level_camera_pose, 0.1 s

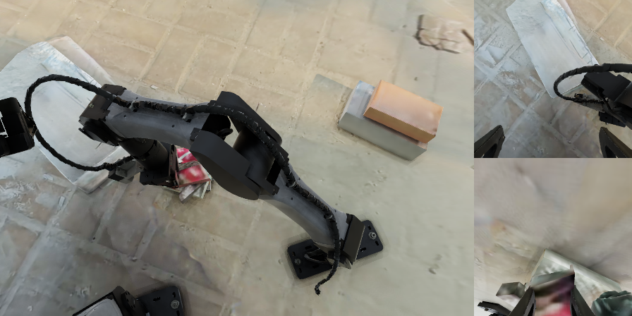R -132 666 227, 29 94 -15, -8 18 98, 34. L -323 379 187, -17 86 48, 95 0 32, 93. Camera 697, 2 92 38, 100 -2 0
R467667307529594485492518598034 L419595297483586548595500532093

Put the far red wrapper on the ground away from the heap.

R467663307527595485492517598000
